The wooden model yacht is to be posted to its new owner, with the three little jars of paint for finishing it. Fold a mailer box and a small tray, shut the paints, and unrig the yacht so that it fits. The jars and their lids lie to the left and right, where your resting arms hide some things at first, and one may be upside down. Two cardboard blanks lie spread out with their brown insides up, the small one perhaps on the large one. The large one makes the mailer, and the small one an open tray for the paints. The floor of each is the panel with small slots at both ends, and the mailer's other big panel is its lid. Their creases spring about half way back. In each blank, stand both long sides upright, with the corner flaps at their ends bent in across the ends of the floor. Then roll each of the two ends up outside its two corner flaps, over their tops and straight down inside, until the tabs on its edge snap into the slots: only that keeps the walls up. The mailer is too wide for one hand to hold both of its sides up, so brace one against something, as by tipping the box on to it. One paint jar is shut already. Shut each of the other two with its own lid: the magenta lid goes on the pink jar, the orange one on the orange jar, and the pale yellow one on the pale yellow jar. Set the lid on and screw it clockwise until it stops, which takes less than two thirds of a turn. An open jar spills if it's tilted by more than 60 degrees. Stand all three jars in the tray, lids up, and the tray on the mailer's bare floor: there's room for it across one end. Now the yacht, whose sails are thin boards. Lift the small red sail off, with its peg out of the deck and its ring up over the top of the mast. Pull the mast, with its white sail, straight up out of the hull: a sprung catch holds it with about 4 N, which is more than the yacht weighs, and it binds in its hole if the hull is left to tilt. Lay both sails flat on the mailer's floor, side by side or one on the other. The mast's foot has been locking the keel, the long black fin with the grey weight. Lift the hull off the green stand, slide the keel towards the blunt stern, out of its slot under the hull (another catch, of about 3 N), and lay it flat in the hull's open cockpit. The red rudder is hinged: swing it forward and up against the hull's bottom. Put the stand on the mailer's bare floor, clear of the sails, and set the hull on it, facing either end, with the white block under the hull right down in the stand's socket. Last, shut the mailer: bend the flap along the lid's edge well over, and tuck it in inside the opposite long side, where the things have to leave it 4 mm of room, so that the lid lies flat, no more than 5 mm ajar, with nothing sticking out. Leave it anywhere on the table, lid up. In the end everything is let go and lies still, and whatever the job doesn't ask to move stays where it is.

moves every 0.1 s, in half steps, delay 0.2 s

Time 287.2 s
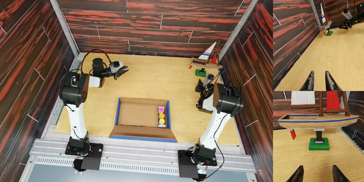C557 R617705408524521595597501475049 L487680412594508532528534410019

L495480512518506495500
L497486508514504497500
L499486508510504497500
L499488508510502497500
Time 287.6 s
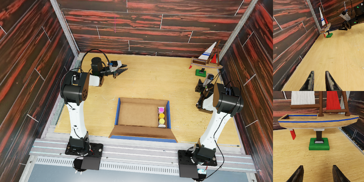C557 R617705408524521595597501475049 L486678414596504529525538411019

L499488508510502497500
L497492508508502497500
L496494506
L498498504
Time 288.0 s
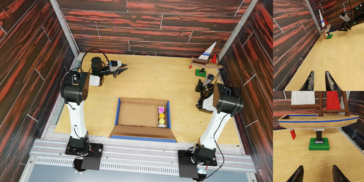C557 R617705408524521595597501475049 L486677414596502528525541412019

hold
hold
hold
hold
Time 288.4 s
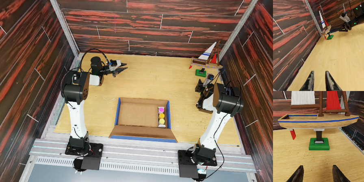C557 R617705408524521595597501475049 L486677415596501528524542413019

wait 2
R508506527502502500500
R516510555504502498500
R516510555
R517514559504502498500
R517520563
